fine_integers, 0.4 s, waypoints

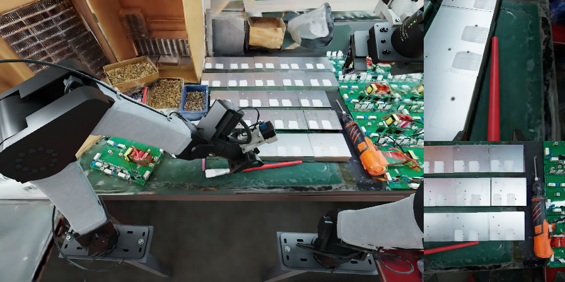R 274 -303 306, 45 0 -89, 0 -100 1, 92. L 220 -115 56, 15 -76 -63, -98 -20 1, 38. Camera -101 -17 567, 59 5 -80, 5 -100 -3
27448,-30264,30559,30505,61,7261,9220,21982,-11485,5635,18849,-15359,8834,3833

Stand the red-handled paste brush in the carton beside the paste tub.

27450,-30264,30564,30504,60,7264,9220,21583,-11974,1098,18696,-15503,8741,2696
